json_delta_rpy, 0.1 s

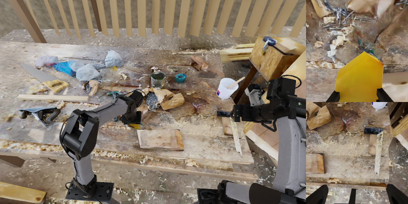R 273 -353 326, 49 1 -87, 1 -100 -1, 92. L 352 142 81, 19 -5 -98, 4 -100 6, 47. Camera -104 24 852, 62 1 -78, 5 -100 2

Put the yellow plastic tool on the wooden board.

{"left": {"position": {"x": -9.1, "y": -11.6, "z": 0.3}, "rotation": {"roll": 0.0, "pitch": -0.1, "yaw": -1.1}, "grip": 0.02}}
